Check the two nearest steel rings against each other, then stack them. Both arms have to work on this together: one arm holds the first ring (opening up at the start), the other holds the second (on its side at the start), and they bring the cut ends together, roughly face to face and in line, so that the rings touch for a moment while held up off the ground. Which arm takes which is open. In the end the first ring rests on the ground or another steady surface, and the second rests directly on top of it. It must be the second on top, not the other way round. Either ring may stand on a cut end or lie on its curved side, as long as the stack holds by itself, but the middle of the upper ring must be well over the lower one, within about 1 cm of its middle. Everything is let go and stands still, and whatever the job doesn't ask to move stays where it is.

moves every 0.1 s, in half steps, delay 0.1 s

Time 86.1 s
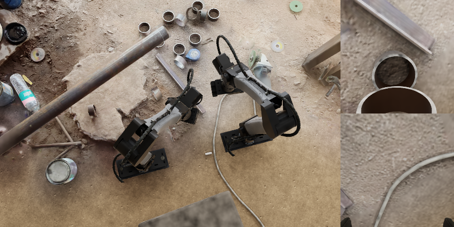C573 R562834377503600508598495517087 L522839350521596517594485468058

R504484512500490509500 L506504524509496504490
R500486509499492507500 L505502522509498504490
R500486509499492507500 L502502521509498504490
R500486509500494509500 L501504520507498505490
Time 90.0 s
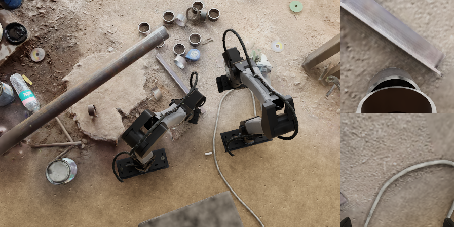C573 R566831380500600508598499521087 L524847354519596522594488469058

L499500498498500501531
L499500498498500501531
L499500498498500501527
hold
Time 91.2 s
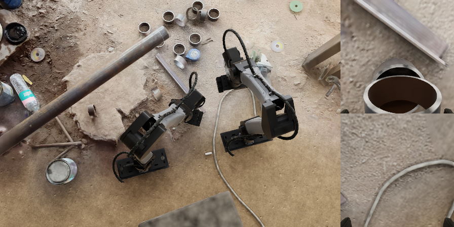C573 R566831380500600508598499521087 L522844352517596520595490469087

L491426487
L487464484
L488484486
L496490493
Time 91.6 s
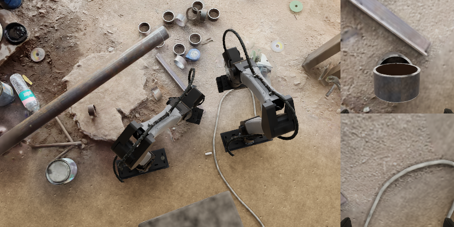C573 R566831380500600508598499521087 L521834351518596521594489469087

L502486499
L505486502
L506484503504500495500
L507486505504500495500
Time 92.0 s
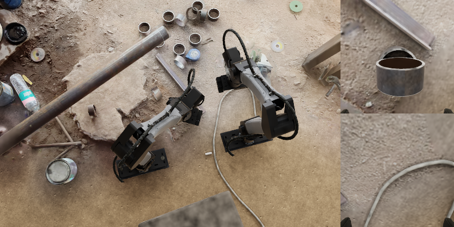C573 R566831380500600508598499521087 L520834349517597520595490469087

L505488506504500495500
L504494503
hold
hold
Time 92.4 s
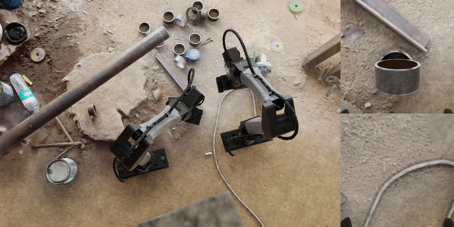C573 R566831380500600508598499521087 L521833350519596521594489469087

hold
hold
hold
hold
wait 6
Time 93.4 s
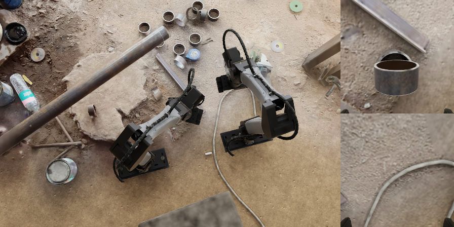C573 R566831380500600508598499521087 L521832350519596522594488469087

hold
hold
hold
hold
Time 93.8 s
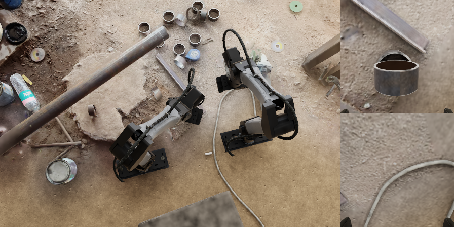C573 R566831380500600508598499521087 L521832350519596522594488469087

done
